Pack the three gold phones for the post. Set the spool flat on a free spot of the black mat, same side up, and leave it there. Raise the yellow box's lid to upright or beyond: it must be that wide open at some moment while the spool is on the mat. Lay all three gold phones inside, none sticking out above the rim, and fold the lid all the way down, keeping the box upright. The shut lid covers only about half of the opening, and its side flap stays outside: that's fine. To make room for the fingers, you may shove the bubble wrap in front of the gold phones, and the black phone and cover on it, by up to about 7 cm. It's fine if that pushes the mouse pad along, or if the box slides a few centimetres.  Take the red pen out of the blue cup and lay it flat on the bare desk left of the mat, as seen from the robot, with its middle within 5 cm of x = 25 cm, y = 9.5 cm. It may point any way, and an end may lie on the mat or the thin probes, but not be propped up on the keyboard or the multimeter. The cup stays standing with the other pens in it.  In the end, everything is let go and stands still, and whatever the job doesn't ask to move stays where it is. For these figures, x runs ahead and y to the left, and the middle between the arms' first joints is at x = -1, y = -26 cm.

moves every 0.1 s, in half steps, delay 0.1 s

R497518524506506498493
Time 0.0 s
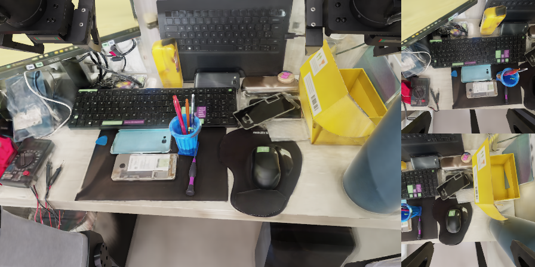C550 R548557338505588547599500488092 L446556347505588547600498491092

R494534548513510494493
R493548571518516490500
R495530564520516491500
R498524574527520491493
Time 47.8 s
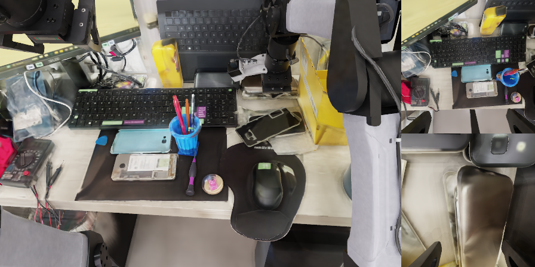C550 R541621395503595532503468595073 L446556347505588547600499491092

R497520511
R499522509501504502500
R499518509
R498516507
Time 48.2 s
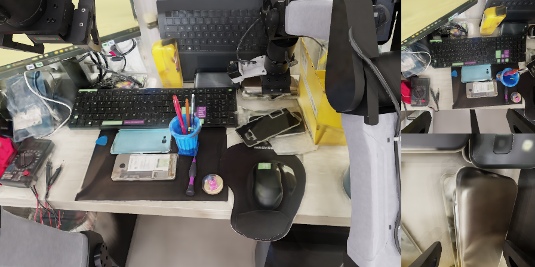C550 R540623396503595532503468595073 L446556347505588547600499491092

R498516507
R497516505
R497516505
R499516504
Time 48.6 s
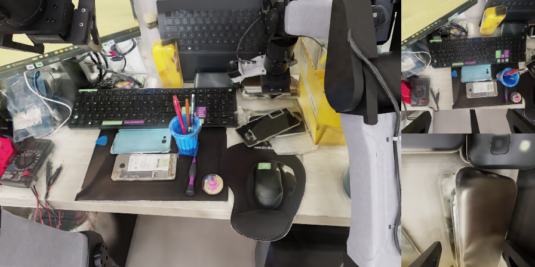C550 R540623396503595532503468595073 L446556347505588547600499491092

R499516503
R498514501
R499514496
R499512492
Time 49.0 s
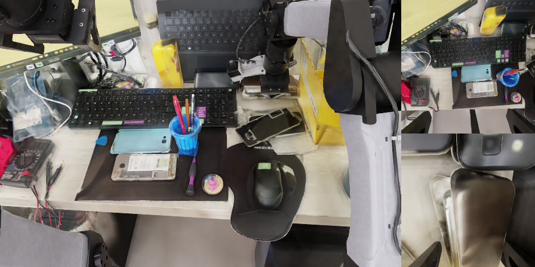C550 R540624397503594533505467594073 L446556347505588547600499491092

R499500492
R500494494
R500494494
R500494494
R500494494
R500494494
R500494494
R500494494
R500494494
R500494494
R498490492496500501500
R497486490494500502500
R497484484489500504494
R497482478484500503494
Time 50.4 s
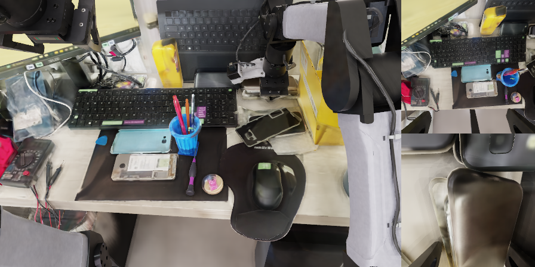C550 R540626397503595532505468595072 L446556347505588547600499491092

R495480483489500504500
R493486485489500504500
R493490485489500504500
R493488485487500504500
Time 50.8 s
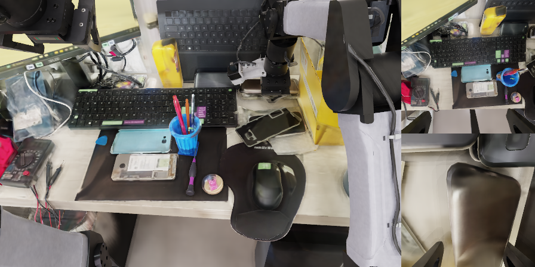C550 R541625394503597526505474596068 L446556347505588547600499491092

R493490490490498503500
R492494496493498504492
R493498498495498504492
R492498502497498503484
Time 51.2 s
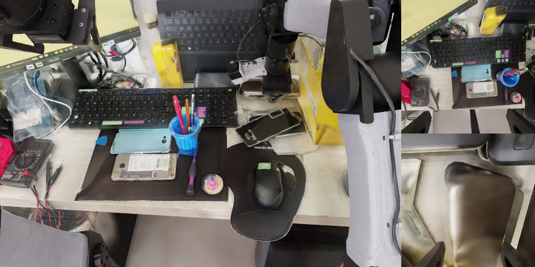C550 R541623392503597522505478597063 L446556347505588547600499491092

R493498504497500503484
R493498504499500504484
R494498506499500504484
R494498506501500504492
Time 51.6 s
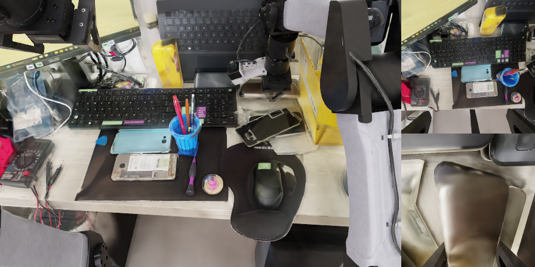C550 R541623392503598521505479598054 L446556347505588547600499491092

R493498504501500504492
R495498504501500502492
R497500503
hold
